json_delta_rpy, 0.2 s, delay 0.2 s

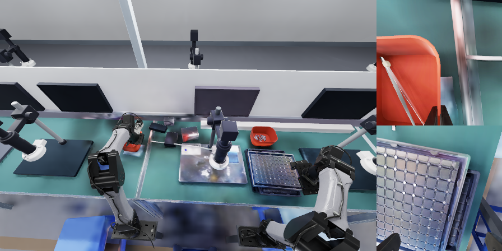R 219 -467 176, 18 -14 -97, -98 -14 -16, 91. L 456 375 87, 36 3 -93, -12 -99 -8, 4. Camera -44 27 890, 62 4 -78, 5 -100 -1

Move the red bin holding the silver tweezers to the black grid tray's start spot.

{"right": {"grip": 1.00}, "left": {"position": {"x": -32.7, "y": -35.3, "z": -0.4}, "rotation": {"roll": 0.2, "pitch": -0.1, "yaw": 0.0}, "grip": 0.00}}
